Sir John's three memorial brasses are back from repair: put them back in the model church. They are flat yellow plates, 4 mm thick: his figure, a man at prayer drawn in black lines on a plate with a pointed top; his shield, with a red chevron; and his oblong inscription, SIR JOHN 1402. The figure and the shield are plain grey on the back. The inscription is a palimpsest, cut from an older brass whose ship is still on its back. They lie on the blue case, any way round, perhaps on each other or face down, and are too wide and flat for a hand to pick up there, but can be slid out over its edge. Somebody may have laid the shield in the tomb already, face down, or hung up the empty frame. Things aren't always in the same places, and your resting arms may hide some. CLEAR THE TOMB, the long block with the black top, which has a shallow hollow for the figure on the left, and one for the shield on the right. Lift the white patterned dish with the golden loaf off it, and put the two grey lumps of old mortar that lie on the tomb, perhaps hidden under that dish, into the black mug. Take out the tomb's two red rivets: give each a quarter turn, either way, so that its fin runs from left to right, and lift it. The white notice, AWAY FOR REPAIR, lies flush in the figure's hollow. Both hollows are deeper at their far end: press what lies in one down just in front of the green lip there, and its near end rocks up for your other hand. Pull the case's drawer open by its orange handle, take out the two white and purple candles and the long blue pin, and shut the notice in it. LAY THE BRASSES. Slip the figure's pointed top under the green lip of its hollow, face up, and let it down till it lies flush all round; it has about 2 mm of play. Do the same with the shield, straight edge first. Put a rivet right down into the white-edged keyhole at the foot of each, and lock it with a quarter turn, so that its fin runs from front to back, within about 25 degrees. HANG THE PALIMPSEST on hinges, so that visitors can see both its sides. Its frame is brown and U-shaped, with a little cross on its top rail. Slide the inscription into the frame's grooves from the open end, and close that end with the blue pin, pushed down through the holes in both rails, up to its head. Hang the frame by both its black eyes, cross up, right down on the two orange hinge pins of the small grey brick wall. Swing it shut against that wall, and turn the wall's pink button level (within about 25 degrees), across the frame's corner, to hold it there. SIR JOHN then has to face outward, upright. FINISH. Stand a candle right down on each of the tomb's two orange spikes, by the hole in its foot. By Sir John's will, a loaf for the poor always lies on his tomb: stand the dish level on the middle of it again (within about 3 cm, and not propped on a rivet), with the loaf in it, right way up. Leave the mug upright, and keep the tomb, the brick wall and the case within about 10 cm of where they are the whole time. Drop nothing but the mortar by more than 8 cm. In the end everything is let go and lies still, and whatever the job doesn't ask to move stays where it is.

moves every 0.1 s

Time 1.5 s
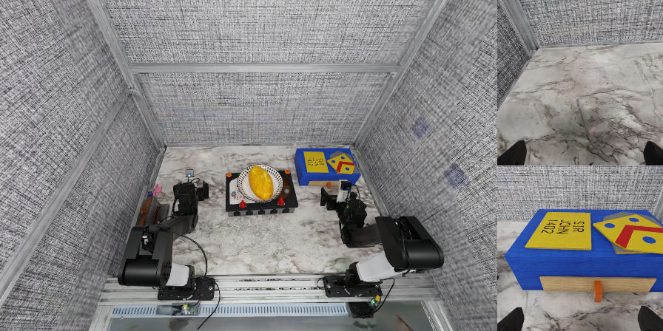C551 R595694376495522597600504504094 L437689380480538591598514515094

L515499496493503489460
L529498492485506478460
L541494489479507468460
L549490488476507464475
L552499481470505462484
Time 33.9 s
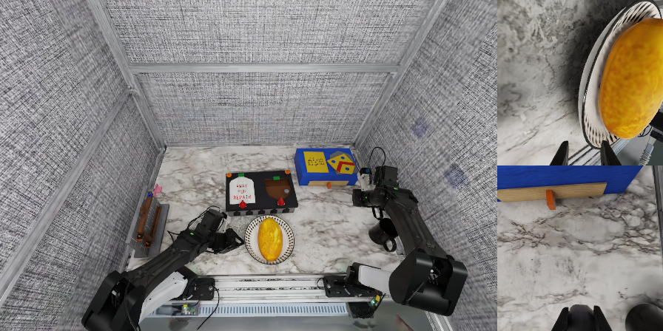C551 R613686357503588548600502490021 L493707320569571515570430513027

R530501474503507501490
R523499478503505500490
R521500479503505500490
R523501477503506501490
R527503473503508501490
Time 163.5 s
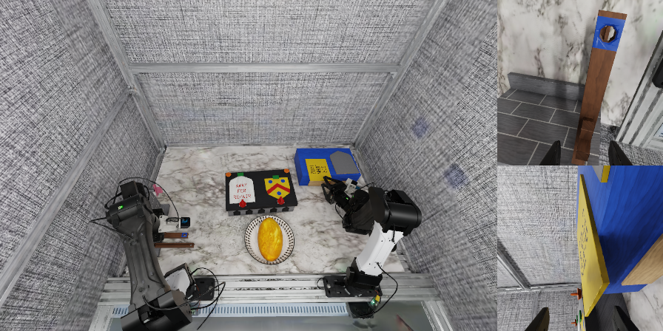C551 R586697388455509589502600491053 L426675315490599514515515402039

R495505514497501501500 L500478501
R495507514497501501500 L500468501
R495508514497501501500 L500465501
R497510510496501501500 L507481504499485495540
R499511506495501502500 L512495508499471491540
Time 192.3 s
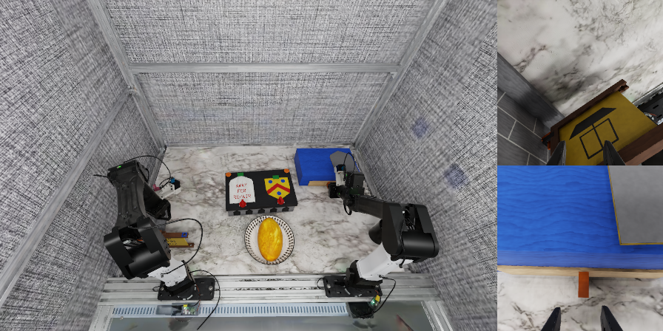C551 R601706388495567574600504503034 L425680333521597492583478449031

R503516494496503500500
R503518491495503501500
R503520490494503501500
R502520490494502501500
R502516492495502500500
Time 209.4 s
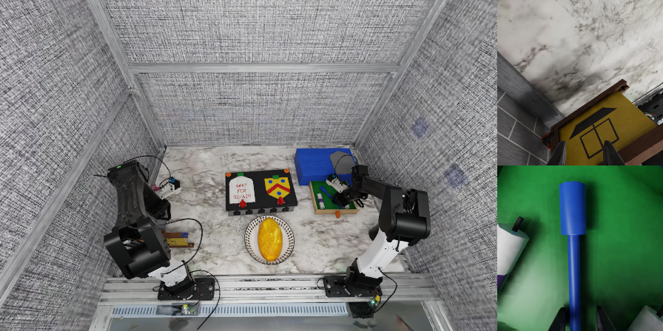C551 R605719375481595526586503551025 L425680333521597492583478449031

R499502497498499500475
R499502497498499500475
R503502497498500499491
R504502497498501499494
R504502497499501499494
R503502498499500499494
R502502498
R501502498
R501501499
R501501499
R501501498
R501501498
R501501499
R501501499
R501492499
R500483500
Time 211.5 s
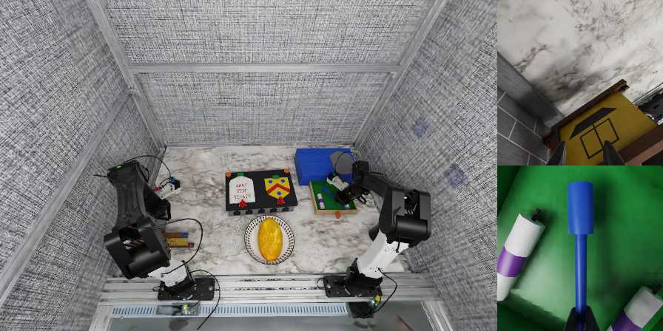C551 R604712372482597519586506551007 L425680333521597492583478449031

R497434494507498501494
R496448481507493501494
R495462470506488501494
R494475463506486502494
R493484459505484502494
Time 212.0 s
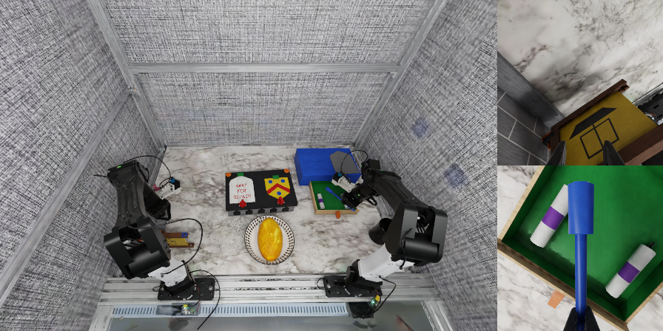C551 R605701361482597518581504559007 L425680333521597492583478449031

R491488461506483503494
R490489463507482503494
R490493465508483503494
R489496466509483504494
R490499466509484504494
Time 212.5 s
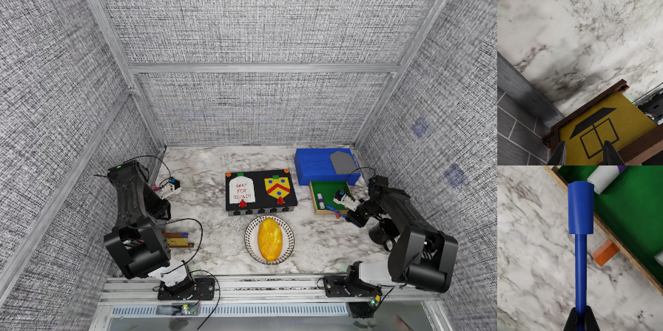C551 R604704342479597513570506572007 L425680333521597492583478449031

R490502467508484504494
R490504469508484503494
R490506470508485503494
R491512478509487503494
R492515486509489503494
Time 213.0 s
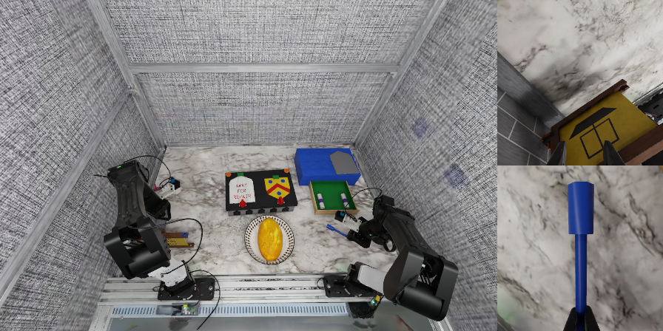C551 R603711326476597508558508581007 L425680333521597492583478449031

R493511497509492503494
R496508509510495502494
R498506516512497501494
R498507517511498502494
R498506516510499502494
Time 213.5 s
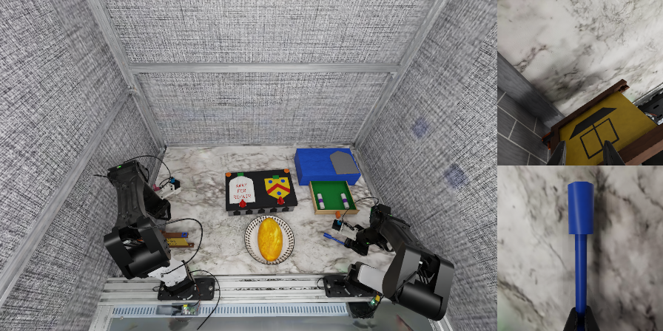C551 R602718322475597507554508584007 L425680333521597492583478449031

R499503517510499502494
R499499517510499502494
R498498516510500502494
R498500515509500502494
R499499513508500502494
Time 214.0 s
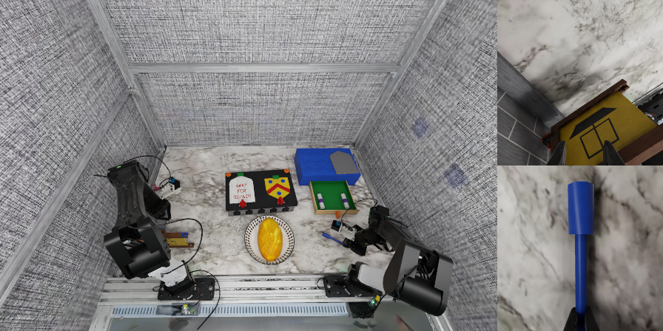C551 R601721324473596509553506584007 L425680333521597492583478449031

R500501512507500501494
R501503510506500500494
R502502509506500499494
R502500508505500498494
R503500507504500498494
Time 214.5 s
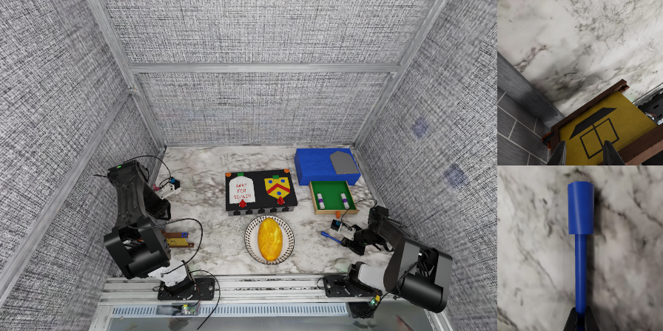C551 R600721325471595511553506585007 L425680333521597492583478449031

R503500507504501498494
R504500507504501498494
R504500506504501498494
R504500506504501498494
R504499506504501497494
R504498506504501497520
R504497506504501497520
R504497506504501498516
R504497508505501498500
R504486509505500498500
R503475509505500498500
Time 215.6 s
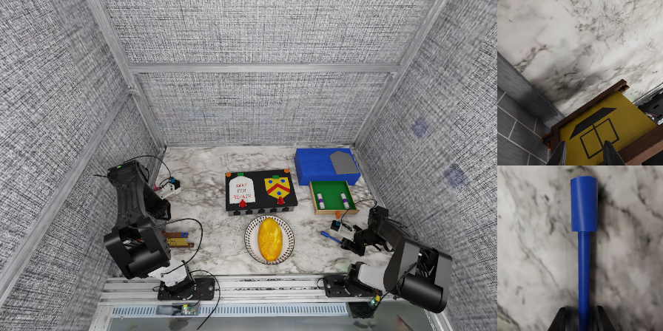C551 R601721324472595510553507585026 L425680333521597492583478449031

R495470512503500495500
R486466517502501493500
R475474520499501491506
R472481519496505490506
R475486519496508490500
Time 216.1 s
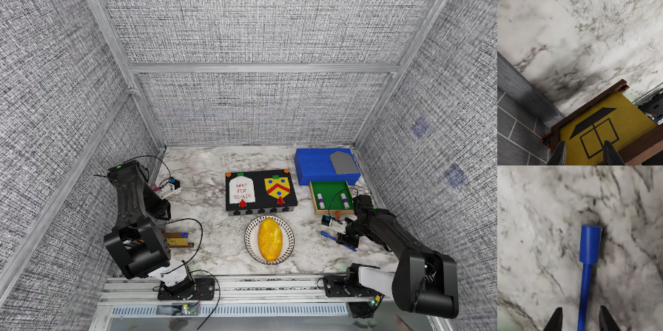C551 R593715328484599504546504589031 L425680333521597492583478449031

R485488516499510493500
R489488516501510494505
R488487516502508496505
R485487517502505496500
R486487517503505498500
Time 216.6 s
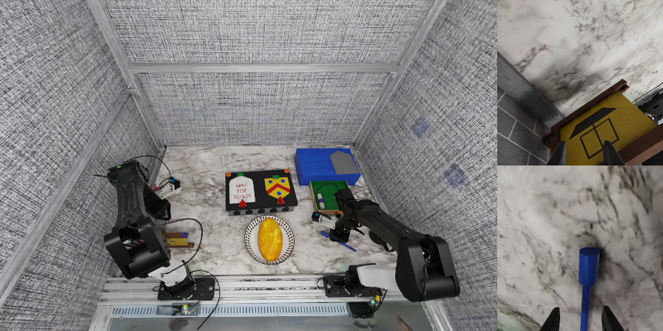C551 R589714330495600498551504586035 L425680333521597492583478449031

R487488515503505498500
R488488514503504499500
R487488514503503499500
R487488514503503500500
R488489513504503501500
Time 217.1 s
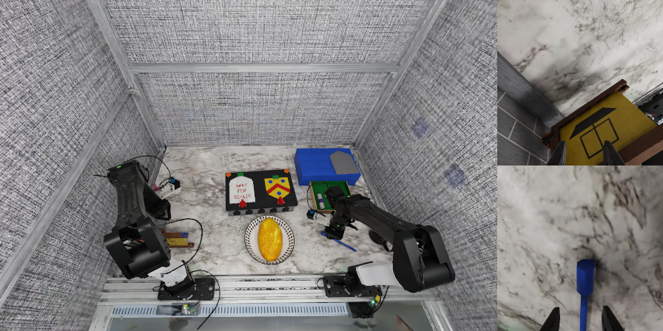C551 R586714332501600496552503585035 L425680333521597492583478449031

R490489511504503502500
R492489509504502502500
R493489509505502503500
R492489510505501503500
R492490510505501504500
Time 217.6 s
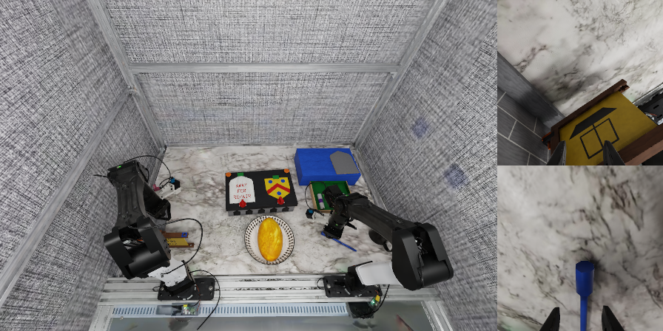C551 R586713333502600496553502584035 L425680333521597492583478449031

R493490509505501504500
R494493506504501503500
R495495503503500503500
R497498502
R498499501
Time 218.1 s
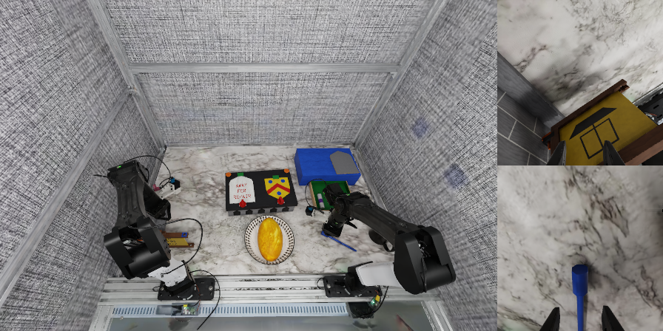C551 R584711334499600499554501584035 L425680333521597492583478449031

hold
hold
hold
hold
R500509501
R500515501
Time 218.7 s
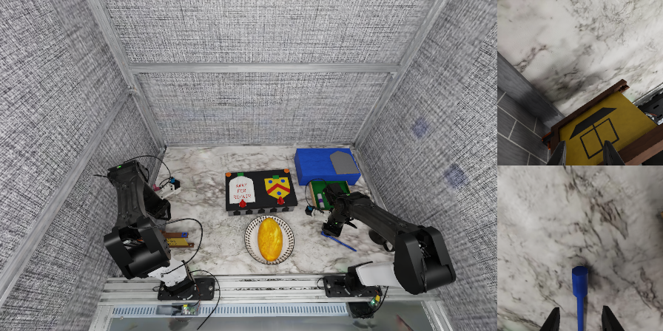C551 R584711335499600501554500584035 L425680333521597492583478449031

R500521500
R500523496
R500521496
R500518497
R500517497
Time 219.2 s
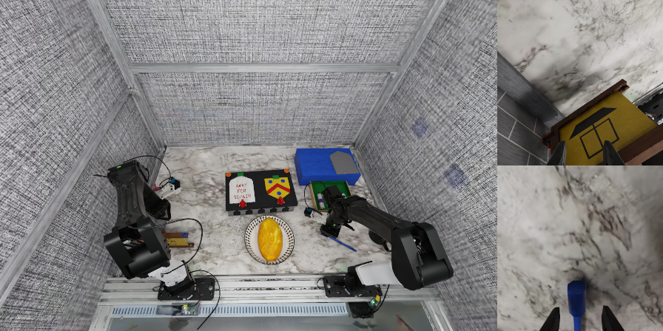C551 R583716336498600502554499584035 L425680333521597492583478449031

R500518496
R500518495497499499500
R500517495497499499500
R501514495
R501511494
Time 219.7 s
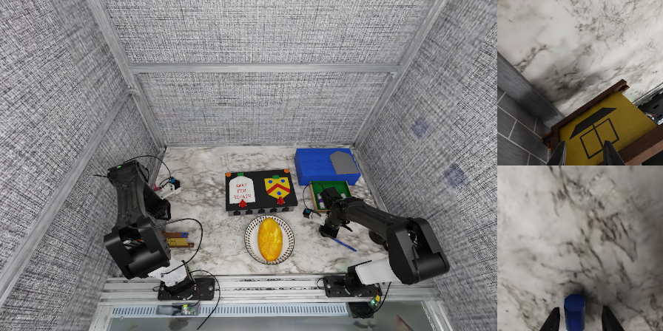C551 R583719336498600502554499584035 L425680333521597492583478449031

R501509493
R501509492497500499500
R502508492497500499500
R502508492497500499500
R501507493497500499500
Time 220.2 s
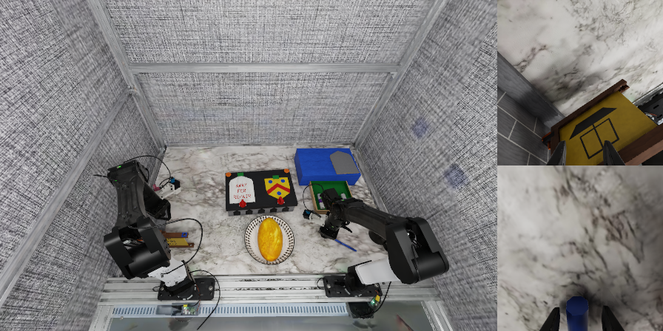C551 R583721335499600501554500584035 L425680333521597492583478449031

R501504496
R500502499
hold
R500500500500500500465
R501500500500500500465
